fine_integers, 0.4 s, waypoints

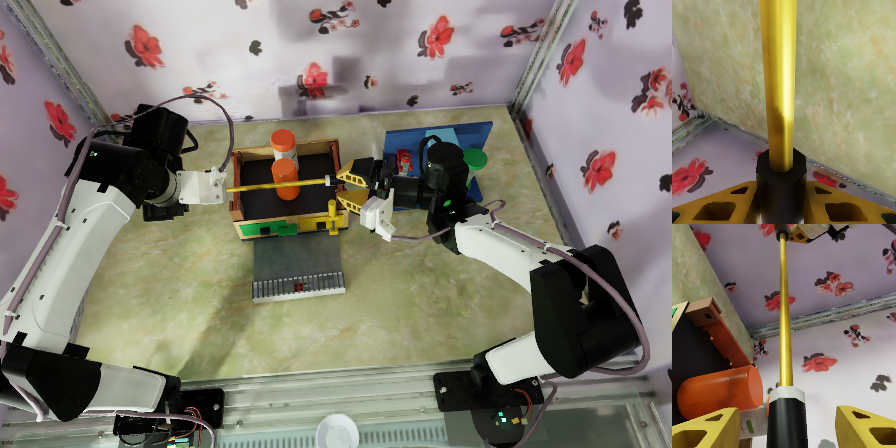R 325 -52 250, 26 96 -7, 27 -1 96, 40. L 326 259 254, 49 20 -85, -86 -3 -50, 18. Camera -117 -19 841, 52 -2 -85, -7 -100 -2
32547,-5166,25033,-5951,-22123,-21455,4043,32632,25871,25357,-19337,17706,-3195,1793

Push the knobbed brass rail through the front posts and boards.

34179,-3974,24745,-6332,-22242,-21629,4142,32609,25896,25322,-19405,17720,-3181,0
